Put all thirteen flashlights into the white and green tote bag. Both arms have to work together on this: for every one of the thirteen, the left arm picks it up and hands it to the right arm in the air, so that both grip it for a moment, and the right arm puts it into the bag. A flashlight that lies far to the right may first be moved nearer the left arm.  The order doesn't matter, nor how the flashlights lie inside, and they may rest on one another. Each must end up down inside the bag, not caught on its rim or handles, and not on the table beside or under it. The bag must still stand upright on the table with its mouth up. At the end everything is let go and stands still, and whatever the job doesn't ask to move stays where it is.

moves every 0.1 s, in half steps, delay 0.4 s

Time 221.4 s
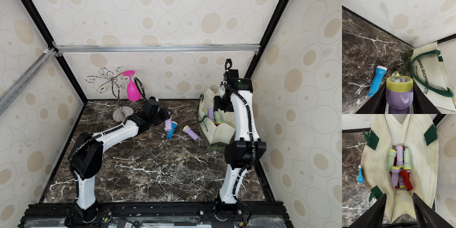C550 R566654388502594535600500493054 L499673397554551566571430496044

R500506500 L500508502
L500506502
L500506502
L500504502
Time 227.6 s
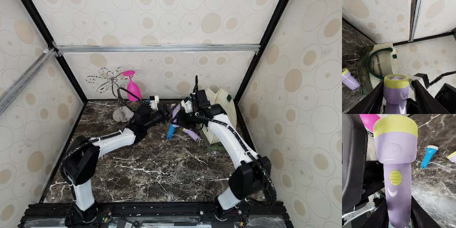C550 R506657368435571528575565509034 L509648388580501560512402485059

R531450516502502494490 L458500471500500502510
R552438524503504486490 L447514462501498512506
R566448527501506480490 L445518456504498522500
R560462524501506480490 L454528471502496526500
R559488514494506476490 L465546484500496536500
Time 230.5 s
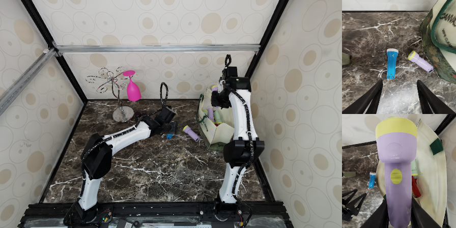C550 R562652394495590543599510491034 L503688383531579553594480474069

R531514520501506490490 L475536490492500527500
R531516518501506490490 L473536488492502527500
R529518518499506490490 L473536490494502524500
R523516516499504492490 L473532492494500523500
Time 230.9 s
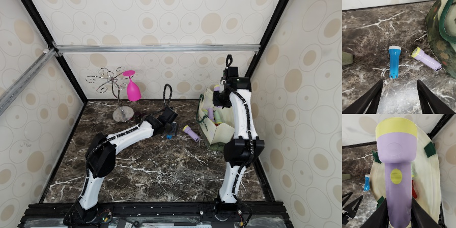C550 R565652396499590544599506490034 L503691383525582552595488472069

R519518513500504494490 L475526492495498518500
R515514511500504494490 L477520494495498514500
R513512509 L477518492497498512500
R513512507 L477518494497498512500
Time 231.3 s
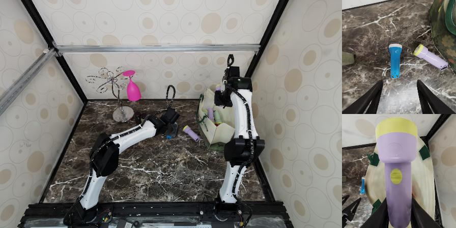C550 R568653397503589545599503488034 L502694383521584550595494470069

R511512507 L477518494497498512500
R510512505 L479518493497498510500
R508512503 L485516493497498508500
R504512502 L490514495496498506500
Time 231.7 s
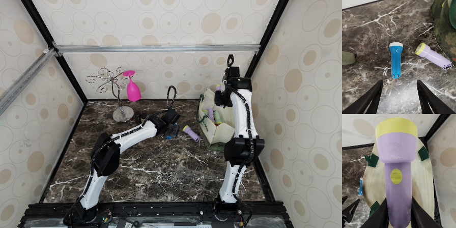C550 R568653398504589546599502488034 L502694383519585549595497470069

R502508502 L492512495
L496510496
L498506498
hold
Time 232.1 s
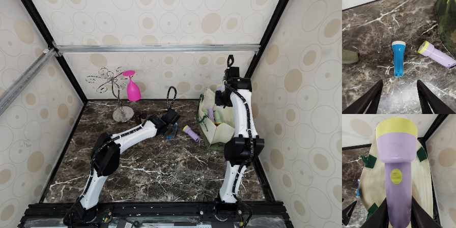C550 R570654399506589546599500487034 L500695382515586549596500471069

hold
hold
hold
hold
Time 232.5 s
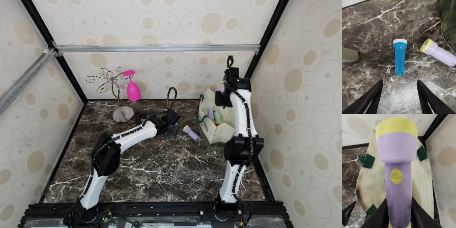C550 R570655399506589545599500487034 L499696382514586548596501471069

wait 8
R502522506496500500490 L505520512
R507548514494502498490 L510542523
R511574519490504499490 L512562535
R516594523486506497490 L517568541
R518594525488506497490 L517556547504502494500
R520592525488508495490 L522542553507504491500
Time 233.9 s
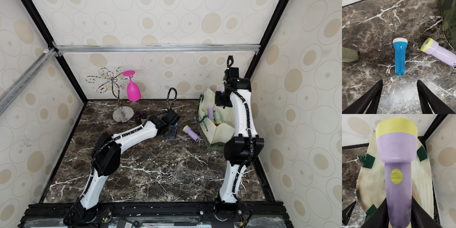C550 R570656399506589545599500487034 L500698382513587548596502471069

R518590523490508495490 L526522552509504489500
R517588521490508495490 L529508548509504489500
R515592517488508495490 L522500535507504491500
R515594513488510495490 L513498521504504494500
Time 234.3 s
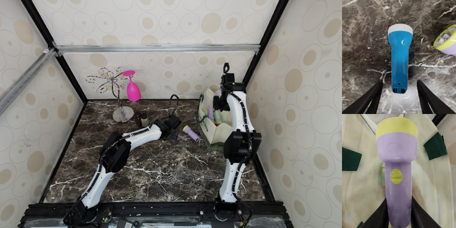C550 R571669402507592538599498486034 L500714385509589545596504471069

R515594511488510495490 L507498512500504496495
R513594507488510495490 L505498510500504496495
R510580505490508495490 L503496510500504498493
R508568501490508495490 L503496510
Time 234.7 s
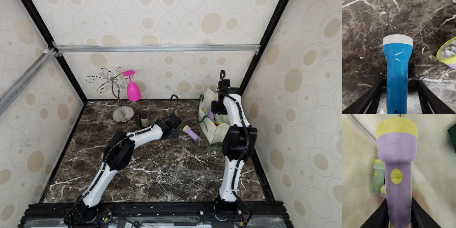C550 R573682405510594532599495484034 L503717390513587548596502471069

R506544500494506496490 L501496508500502498492
R504526496496504496490 L500496504500502498494
R504516494
R501512492
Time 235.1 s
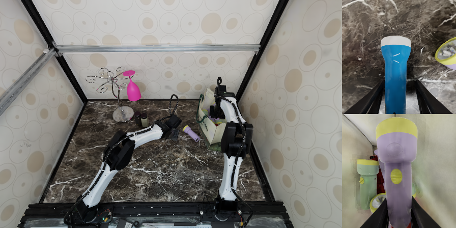C550 R574695407512596526598493481034 L503717391514587548595501470062

R501512490494502498490
R501512490494502498490
R501512490494502498490 L502498498500500500491
R499512490 L502498500500500500491
